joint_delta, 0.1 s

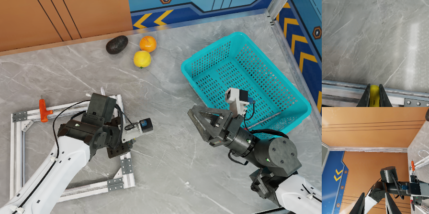R joints 20 74 23 62 -26 96, 319 -109 258, 68 71 17, 10 14 -98, 30. L joints -28 110 77 -41 22 55, 336 57 57, 5 -46 -89, -100 -8 -2, 14. Camera 160 7 774, 34 -8 -94, -20 -98 1

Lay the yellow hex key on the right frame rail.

R500500500500500500501 L501516504506504490486
